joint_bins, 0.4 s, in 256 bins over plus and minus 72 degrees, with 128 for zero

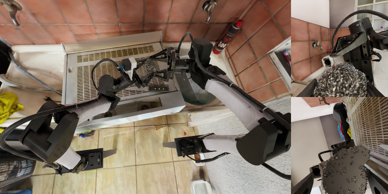R joints 12 86 65 -3 -63 79, 348 -81 303, 21 96 -18, -22 -13 -97, 84. L joints -37 109 56 73 31 -11, 351 -67 297, 33 -90 29, -94 -34 1, 70. Camera 47 9 722, 36 -9 -93, -12 -99 5

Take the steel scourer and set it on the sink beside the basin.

129 128 128 128 129 129 233 128 128 128 128 128 128 187
